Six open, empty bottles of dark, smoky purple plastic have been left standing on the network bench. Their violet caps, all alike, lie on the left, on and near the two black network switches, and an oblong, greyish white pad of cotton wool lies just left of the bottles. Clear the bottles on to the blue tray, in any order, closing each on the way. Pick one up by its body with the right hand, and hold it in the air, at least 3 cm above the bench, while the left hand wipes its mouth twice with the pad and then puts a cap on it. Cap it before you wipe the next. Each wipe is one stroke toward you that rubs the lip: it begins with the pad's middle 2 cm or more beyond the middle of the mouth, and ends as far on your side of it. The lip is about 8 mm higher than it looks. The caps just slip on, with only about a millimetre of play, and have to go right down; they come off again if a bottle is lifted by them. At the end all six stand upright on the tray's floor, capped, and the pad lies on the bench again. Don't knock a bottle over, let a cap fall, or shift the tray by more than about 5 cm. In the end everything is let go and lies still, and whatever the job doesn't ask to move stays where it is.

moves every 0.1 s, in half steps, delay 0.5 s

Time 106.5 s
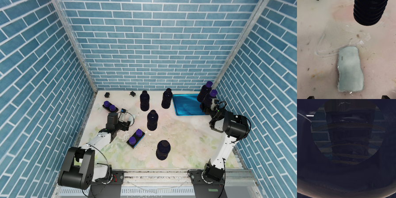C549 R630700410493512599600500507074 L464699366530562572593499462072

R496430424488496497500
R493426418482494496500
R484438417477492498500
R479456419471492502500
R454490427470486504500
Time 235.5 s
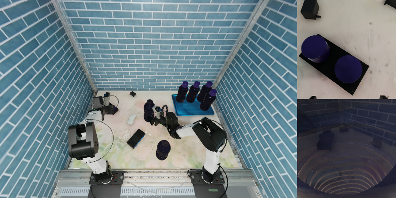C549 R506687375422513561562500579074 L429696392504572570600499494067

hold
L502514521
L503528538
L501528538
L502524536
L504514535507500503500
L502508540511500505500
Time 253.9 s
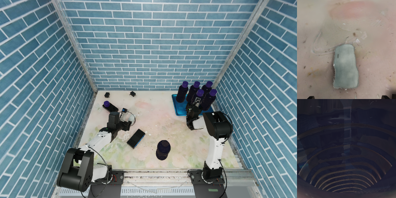C549 R604698408544514589590498456073 L466699365530565570593498463071

R510504507500506500490 L499490506506502501500
R510506507500506500490 L498490504
R510506507500506500490 L498492504
R509508504 L498492504
R508508501 L499492502
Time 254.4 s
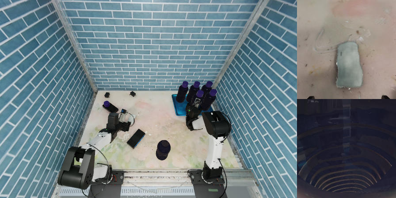C549 R604700408544513589590498456073 L465701365529564571593498463071

R504504500 L499494502
L499494502
L500494500
L500496500
L500496500
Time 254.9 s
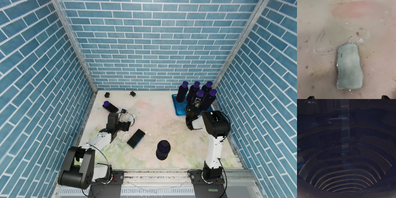C549 R605700409546513588589499454073 L465700366530564571593499463071

hold
hold
hold
hold
hold
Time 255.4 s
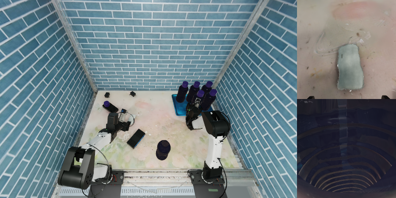C549 R605700409547513588588499453073 L464700366530563572593499463071

R500502500500500500522
R500500500500500500522
R491492485497500501519
R483486469
R473474448492500503500
R466460434489500504500
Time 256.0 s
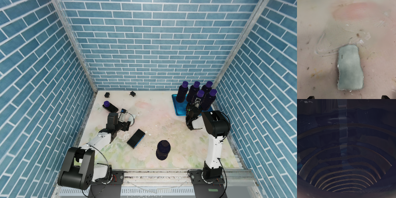C549 R605700409547513588588499453074 L464700366530563572593499463071

R459438425485500509500
R458434418480500511500
R461448410471500511500
R463470405465500509500
R466506400461498504500
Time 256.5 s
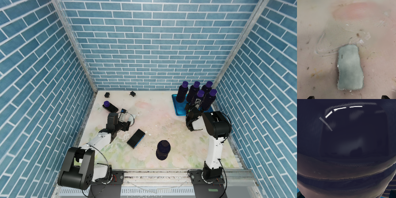C549 R604699405547515587588499453093 L464700366530563572593499463071

R466534395460496502500
R466550393463492499500
R466548393470490498500
R468542394476490496500
R469536397482490496500
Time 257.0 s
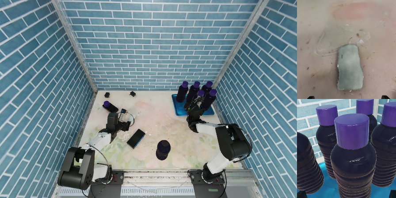C549 R594678393543520588589506455093 L464700366530563572593499463071

R471534397484490497500
R475536399485490495500
R477538400485488495500
R480540402484488493500
R483544401484488491500
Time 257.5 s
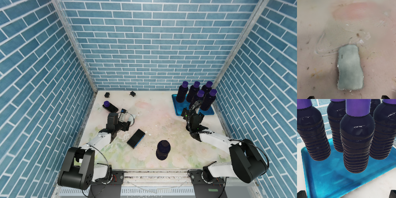C549 R585681376535533588592503462094 L464700366530563572593499463071

R486546399485488489500
R488550398487486490500
R494550401488486488500
R497550403490484487500
R500550406491482485500
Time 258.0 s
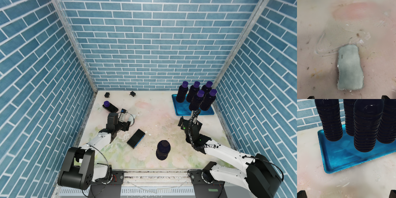C549 R575682359523536590596505474094 L464700366530563572593499463071

R505552406492480483500
R507552409495480482500
R511550411497476481500
R517550413500474480500
R519546417504472482500
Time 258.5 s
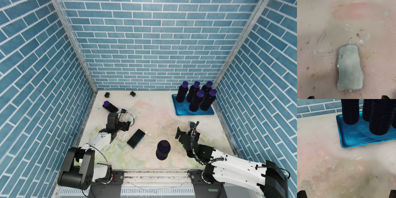C549 R566686341506539592599506491094 L464700366530563572593499463071

R520542421507470484500
R514536430512470483500
R510530439515472485500
R498518451520476489500
R482504457522480494500
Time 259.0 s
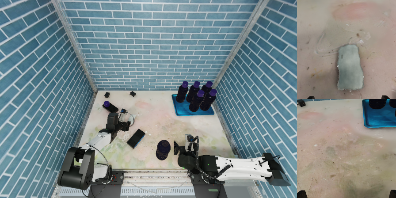C549 R557692322482542589598508516094 L464700366530563572593499463071

R471490467522484499500
R463482475521488503500
R467480481520490504500
R480482491519492502500
R485482495520494500500
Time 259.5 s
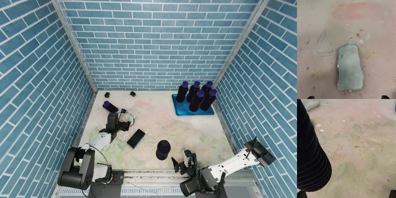C549 R551699305461542582591504541094 L464700366530563572593499463071

R487482499519494497500
R488484497519494496500
R490484498520494494500
R494486499521494492500
R496486500521494492500
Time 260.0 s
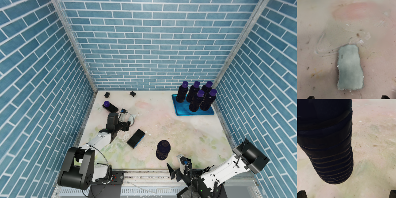C549 R543699298455538581588505547094 L464700366530563572593499463071

R496486500520494489500
R496486500520494489500
R501486503520494489500
R508486506520494489500
R514488508520496489500
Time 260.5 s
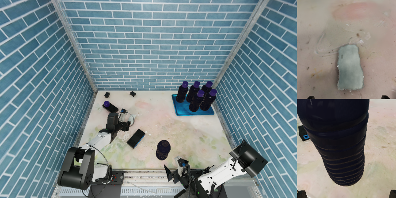C549 R539699296453535581587508548094 L464700366530563572593499463071

R516490509518496488500
R517490512519498487500
R517490512519498487500
R517492512516498488500
R514496508514498489500
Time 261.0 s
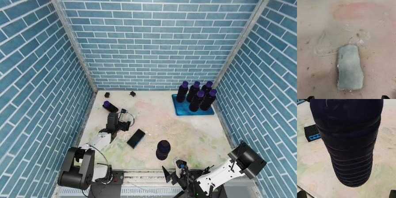C549 R536698294451534580587508549094 L464700366530563572593499463071

R510498507509498491500
R508502506505500493500
R505504502
R505504502
R504504502
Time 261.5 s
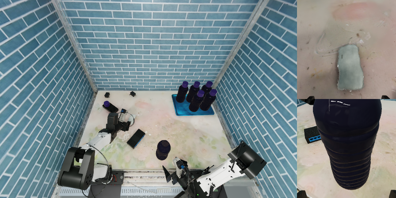C549 R537697295451530582586504550094 L464700366530563572593499463071

hold
hold
hold
hold
R489504506501508503500 L508512517
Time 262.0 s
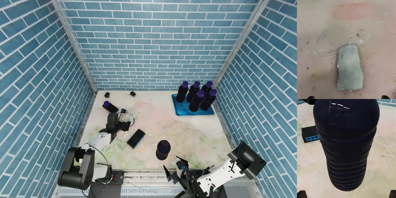C549 R538697296452529583586498551094 L464700366530563572593499463071

R480508511505516504500 L516524533500498500500
R470508517506524507500 L523538547500494500500
R461498520507528514500 L528540556502492501500
R462494527508528517500 L524524563506490501500
R467496531510530513500 L522514569511488500500
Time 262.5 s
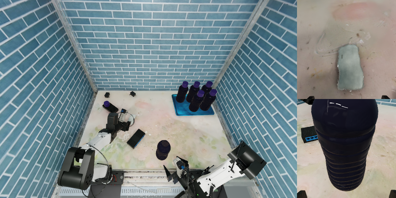C549 R538697296452529583586498551094 L465700366530563572593499463071

R474498539510528511500 L514508561513490501500
R477496538511526509500 L510508551511492500500
R484494537510520507500 L506506542509494500500
R486494531508516506500 L505502537508496501500
R490494526507512503500 L506500531506498501500
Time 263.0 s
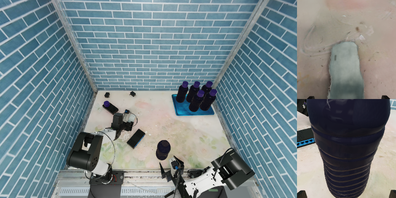C549 R533700299465525590593496537094 L469710371528566569593498464071

R492494523505508502500 L506502527506498501500
R491496520504506500500 L507504525
R489496519504506502500 L507508525
R491498520 L507508523
R490498517 L506506522
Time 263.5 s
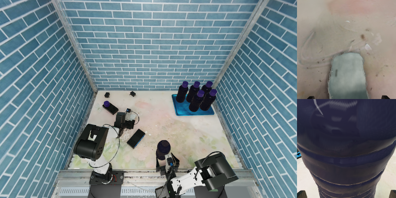C549 R530702306479518596598499522094 L470714376526564572594498467071

R492498512 L506502520
R490492507 L504498519
R491488505 L505498518
R496488505 L503498517
R498490505 L503498517
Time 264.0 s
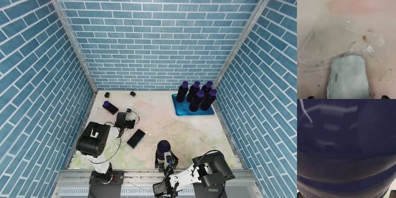C549 R529702310482516597598500518094 L470716378527564572594498467071

R498490505 L504500515
R498490504 L503500512
R499494502 L501500507
hold
hold
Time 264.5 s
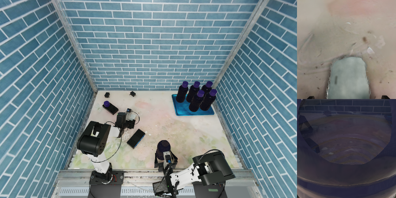C549 R528703310482516597598499518094 L471716379527563573594498467071

hold
hold
hold
R500500500500502500460 L501502498498500499460
R500500500500502500460 L501500498498500499460
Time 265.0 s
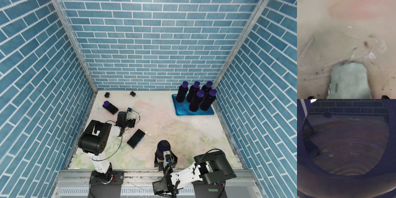C549 R528701311482516597598500518094 L471716380526563574595499468071

R498500499500502500460 L499502497500500500460
R498502499500500500460 L499502497499500502466
R498504499501500498460 L499502497499500502467
R500506500 L499502497497500501467
R497484501 L501488498498500499467
R497460503 L501474498
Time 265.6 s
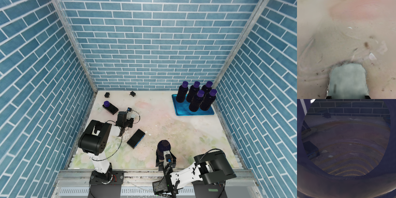C549 R528701311483516597598500517075 L471716381526562574595499468034

R490440507 L502446496
R486428511499498502490 L504420495
R485440513 L511400496
R484456512499494497490 L513400490
R487476510500494496490 L509428484497500501490
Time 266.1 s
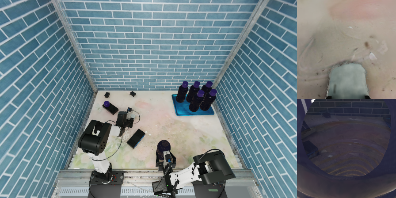C549 R528701311483516597599498517075 L471716381525563573595499468034

R484482511500494496490 L511436476495500502490
R477480512498494499490 L514436473492500503490
R478482510497494501490 L515438476495500502490
R475480511497492503490 L517424477
R473480512496490505490 L517424472
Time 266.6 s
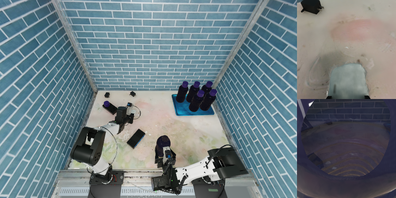C549 R526690313483516597598500517075 L473700382527560576594499467034

R473482512495490507490 L514434473
R470480513494488508490 L517428472
R465478515494486508490 L516428470
R470480513494486508490 L515436472
R466480518495482511490 L516430468497498501490
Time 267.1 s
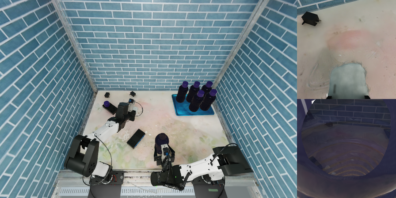C549 R525688316483514597598495518075 L478687379528561575594500466034

R463480523495478511490 L517428466
R466480522494478513490 L515436467
R458476530496474514490 L516430463
R451476535495468515490 L515430461497498501490
R454478534498468514490 L514436463
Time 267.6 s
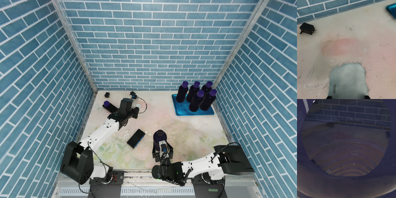C549 R522687320481515597598493520075 L484673376529561574593499464034

R451480531500464515490 L514432463
R448482527500460515490 L516430459
R452482525501462513490 L514438463
R453478523502464514490 L519440462498496504490
R451478518503462517490 L521450463495496507490
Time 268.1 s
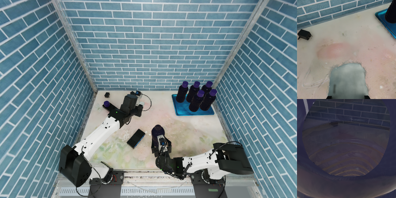C549 R520687328476518595596492526075 L491660371530561573593499463034

R455478513504466515490 L518466469493496506490
R459476514503466517490 L522474470492496508490
R456472515505464518490 L523486469492494508490
R460472517507466518490 L536500468492494508490
R459472514507466518490 L537512471493494506490
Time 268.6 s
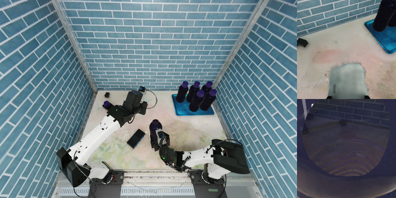C549 R517688337465521591593493537074 L499645365532559574592498461034

R460464502507470518490 L516518483495492507490
R461458500509472519490 L509526495496492505490
R461456500511472520490 L504526500498492504490
R464456502511476520490 L506526501500494504490
R466454502511478520490 L504534502500496504490
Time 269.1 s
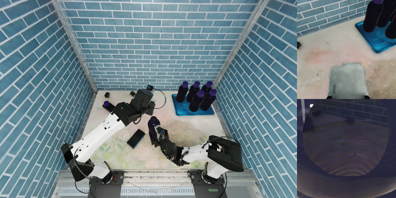C549 R515692343456524587588494546074 L509639359533560572591498459034

R466448498511478520490 L498538504500496504490
R465446500512480523490 L496536505
R467446501512480523490 L494526504
R466446498513482521490 L494514504
R467442496514484522490 L492512503
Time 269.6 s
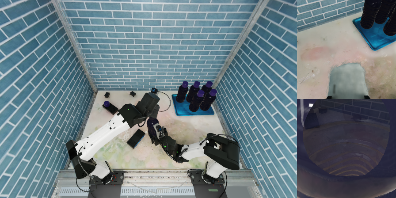C549 R514694346450526583585494553074 L513642357532562572592499461034

R468440494514484522490 L493512501
R469440495514486522490 L491514500
R469440495514486524490 L489508500
R473444497513488521490 L489500500
R479450497511492520490 L489494500503496497490
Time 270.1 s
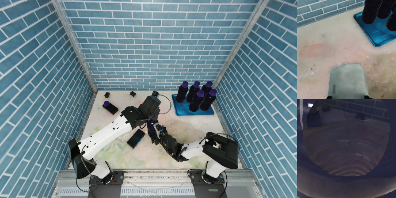C549 R513695347447527581583495556074 L514648357530564571592500461033

R485458500509496515490 L489492500503496497490
R493468501506498511490 L487494499
R496478500503500508490 L487494499
R499484502504500506490 L490498498
R499486502 L496502500
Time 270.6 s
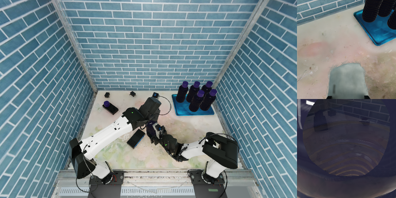C549 R511692346442523578580496560074 L514651357530564571592500461033

R502490501 L497504501
R502494501 L498506499
R502494501 L500506500
R502496501 L500506500
L500506500
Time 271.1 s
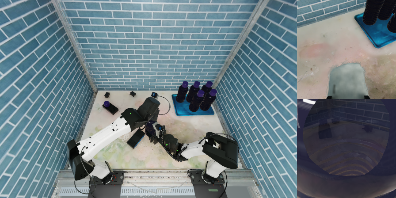C549 R509689346440518578579498561074 L513650357530562572593499462033

L500506500
L500506500
L500506500
L500506500
L501506498
L501506498
L500506500
L500506500
L500506500
L501506498
L500506500
L500506500
L500506500
L500510500
L500512500
L500512500
L501512498
L499510497
L499510497
R498496499 L499510497
R498496499 L499510497
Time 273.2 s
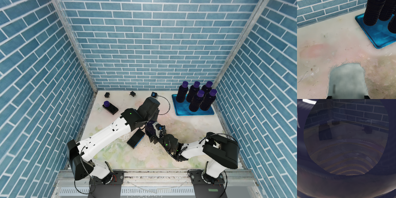C549 R509688346440517578579499561074 L513650357530562573593499463033

R498496499 L497508497
R498494499 L497508497
R496494498 L499506497
R496492498 L499506497
R497492501 L499504497
R497492501 L499504497
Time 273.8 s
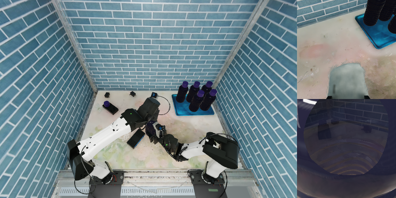C549 R510689346440518578579498561074 L513650358530562573593499463033

R497492501 L494504478
R496492500 L491504457
R497492501 L485504430
R499492502 L484504412
R502492505 L483506401495504502490
R502494505 L478508401494500504490
R502496505 L472508405496498505490
R503498503 L470510406495496507490
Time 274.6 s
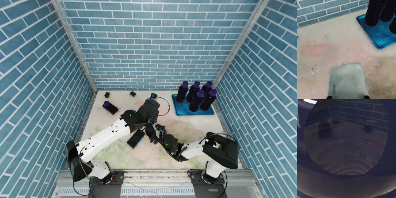C549 R509689346439518578578497562074 L512650356529561574593500464033

R503500503 L472492431496496505490
R503500503 L475472454494496504490
R503502503 L481444489494496504490
R500512500495500496490 L493410516
R499540493493496486490 L509406550504496491490
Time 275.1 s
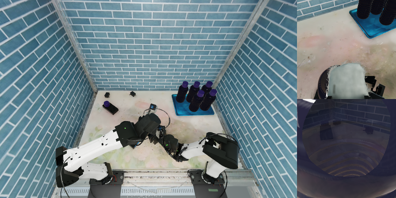C549 R509688345439516577578498562074 L511650337532560573592499461033

R500552491491496481490 L512428571505498489490
R500550491491496481490 L516456582505502493490
R498546490493496482490 L525464588506504492490
R499534493495496487490 L535462590510506487490
R499522493497496492490 L540458592512508483490
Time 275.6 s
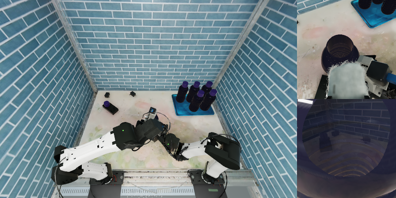C549 R509681347440509580580503560074 L508645331527565571592503462033

R498512495500496496490 L543456591515510480490
R500504496 L543456587515508480490
R502502496 L539452565517508481490
L536458547517508481490
R500496500 L530464535520506480490
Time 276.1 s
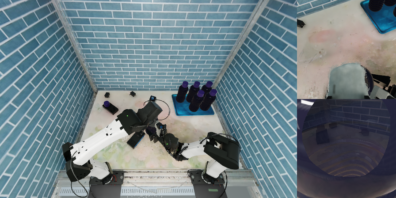C549 R510687347442516580581500559074 L508646347521570569594505466033

R500494500 L523472521519504482490
R500494500 L518480513516504483490
R497488501 L514474504515504485490
R494480504504500506490 L511470500515502485490
R494478504503500508490 L510472498512502488490
